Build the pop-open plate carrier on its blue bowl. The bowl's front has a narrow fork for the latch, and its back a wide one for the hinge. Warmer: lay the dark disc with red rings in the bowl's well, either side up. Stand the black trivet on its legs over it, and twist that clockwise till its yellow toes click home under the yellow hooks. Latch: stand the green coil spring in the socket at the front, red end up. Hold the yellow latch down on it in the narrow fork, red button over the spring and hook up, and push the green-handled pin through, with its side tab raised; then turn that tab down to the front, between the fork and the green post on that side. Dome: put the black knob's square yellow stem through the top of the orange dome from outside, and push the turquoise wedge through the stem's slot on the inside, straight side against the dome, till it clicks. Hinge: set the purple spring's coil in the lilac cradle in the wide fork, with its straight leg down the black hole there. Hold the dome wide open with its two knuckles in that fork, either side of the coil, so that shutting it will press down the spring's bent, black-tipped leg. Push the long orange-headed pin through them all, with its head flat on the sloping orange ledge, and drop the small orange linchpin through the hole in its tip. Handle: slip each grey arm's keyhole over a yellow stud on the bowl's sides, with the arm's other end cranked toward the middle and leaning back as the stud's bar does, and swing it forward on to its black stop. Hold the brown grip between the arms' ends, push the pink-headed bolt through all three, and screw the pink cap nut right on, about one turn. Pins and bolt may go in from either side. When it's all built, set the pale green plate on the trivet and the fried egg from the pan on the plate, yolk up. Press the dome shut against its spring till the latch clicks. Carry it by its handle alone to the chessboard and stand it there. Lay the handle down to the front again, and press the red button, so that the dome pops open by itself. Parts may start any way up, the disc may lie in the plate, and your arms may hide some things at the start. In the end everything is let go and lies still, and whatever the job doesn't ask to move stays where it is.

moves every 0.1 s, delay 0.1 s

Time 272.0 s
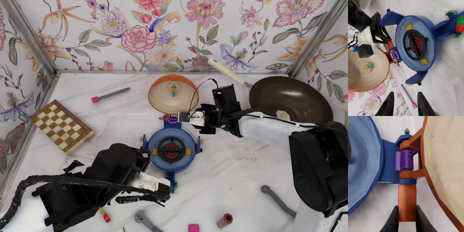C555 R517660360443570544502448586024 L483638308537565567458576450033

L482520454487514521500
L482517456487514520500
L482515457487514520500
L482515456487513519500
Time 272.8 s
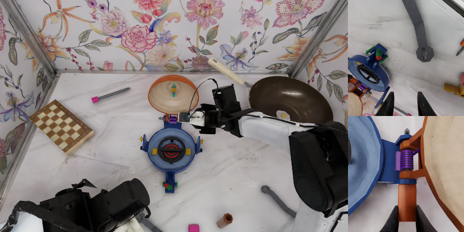C555 R517660360443570544502448586024 L476653279519591536417535456033

L483511468489508515500
L486509473491506513500
L486507474491505512500
L487505477492504511500
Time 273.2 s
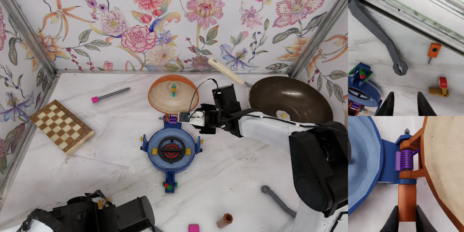C555 R517660360443570544502448586024 L473657272511595528410521461033

L488505476491505511500
L488505479492504510500
L490505484494502507500
L491504488495500505500
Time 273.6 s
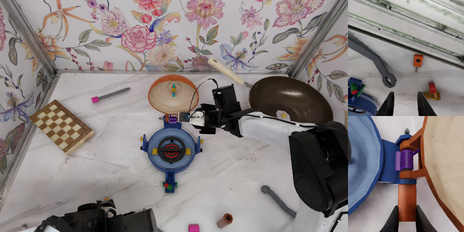C555 R517660360443570544502448586024 L471660266503598521406510467033

L492505490496500505500
L491507490496499505500
L490509490496500505500
L489509491496499505500
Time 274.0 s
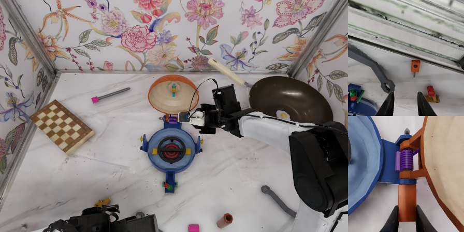C555 R517660360443570544502448586024 L471661263501598520406508468033

L490508492496499505500
L491505494497499504500
L492503495497499503500
L492502496498499503500
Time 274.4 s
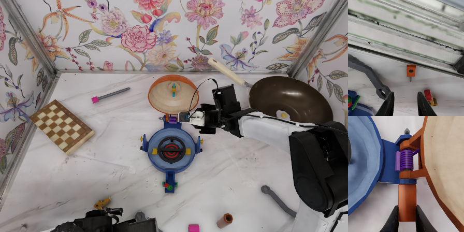C555 R517660360443570544502448586024 L470663262499598518405505469033

L492502496498499502500
L492502497498499502500
L492502497498498503500
L494500497498498502500
L496499498
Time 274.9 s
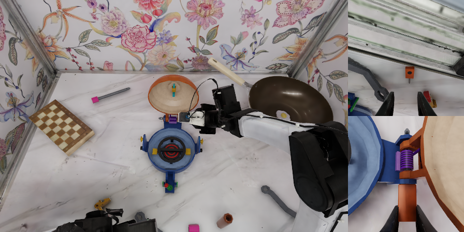C555 R517660360443570544502448586024 L469663262499598518405505468033

L496499499
L497499499
hold
hold
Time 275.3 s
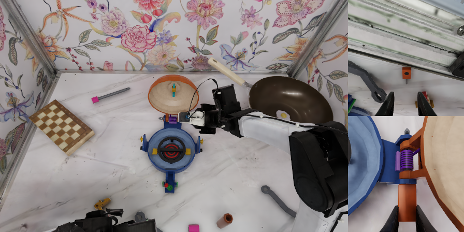C555 R517660360443570544502448586024 L468663261497599516405503468033

hold
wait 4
L510507503501500495500
L517513505501500492500
L517513505501500492500
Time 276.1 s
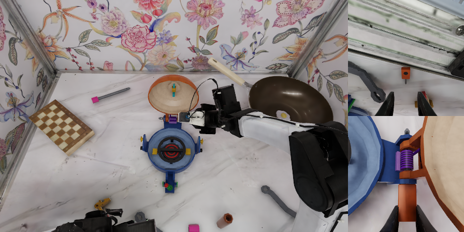C555 R517660360443570544502448586024 L469664261498599516406504467033

L511516504501500495500
L506518503
L502516502
L500515501500500501500
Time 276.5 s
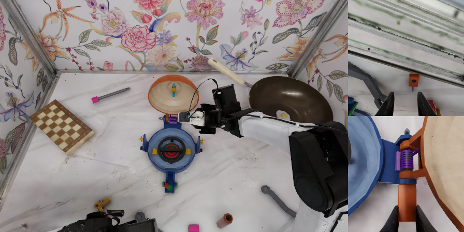C555 R517660360443570544502448586024 L471668262502598517406508467033

L500513501
L499513501500501502500
L497513500
L497512500500501502500
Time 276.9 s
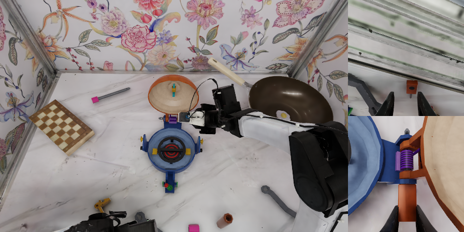C555 R517660360443570544502448586024 L470671262501599517406507466033

L497510500
L497509500500501502500
L497509500499501503500
L496508499499501503500
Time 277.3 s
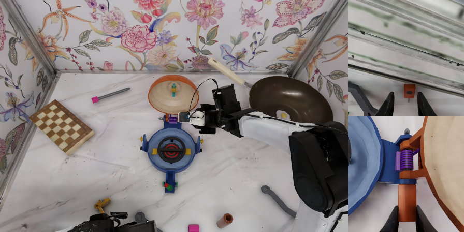C555 R517660360443570544502448586024 L469672262500599517406506466033

L495508498499501503500
L496506499
L497506499
L498505499
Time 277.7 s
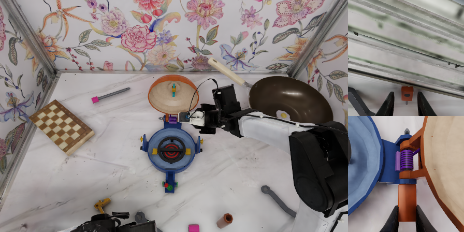C555 R517660360443570544502448586024 L469673262499599516406504466033

L498505499
L498505499
L498505499
L499504500
L500503500
hold
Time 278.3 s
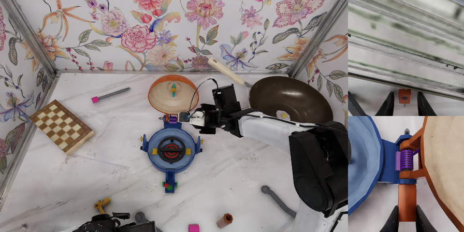C555 R517660360443570544502448586024 L468674261498599516406503466033

hold
hold
hold
hold
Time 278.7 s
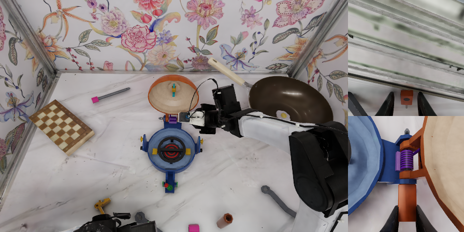C555 R517660360443570544502448586024 L469674261498599516406504467033

L499500500500500501466
L499500500500500501466
L499500500500500500486
L500500500500500500486
